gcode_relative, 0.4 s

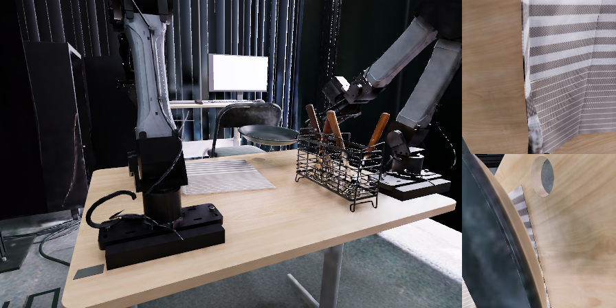R 272 -173 98, 45 68 -58, -31 -49 -82, 7. L 327 304 185, 0 -8 -100, -17 -98 8, 9. Camera -423 365 249, 89 -38 -24, -39 -92 0

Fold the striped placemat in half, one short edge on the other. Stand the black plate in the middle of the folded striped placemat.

T1 G91 G1 X-8.2 Y-42.2 Z2.3 A-0.2 B-0.4 C-5.1 S0.0
T2 G91 G1 X-6.0 Y-42.2 Z11.0 A-7.8 B1.2 C2.6 S0.0
